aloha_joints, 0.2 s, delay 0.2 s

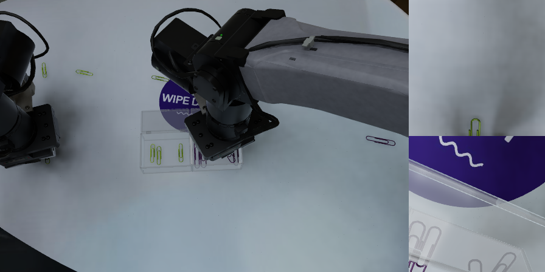R joints 49 117 86 -59 1 23, 246 -25 29, -1 -1 -100, 44 -90 1, 9. L joints -11 91 50 -48 0 -25, 249 267 18, 2 1 -100, 24 -97 0, 22. Camera 55 18 567, 36 -2 -93, -4 -100 0
[-0.195, 1.584, 0.874, -0.835, 0.005, -0.439, 0.24, 0.851, 2.035, 1.500, -1.038, 0.012, 0.398, 0.10]

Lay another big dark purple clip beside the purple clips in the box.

[-0.190, 1.618, 0.872, -0.823, 0.010, -0.425, 0.24, 0.843, 2.041, 1.486, -1.019, 0.017, 0.627, 0.05]
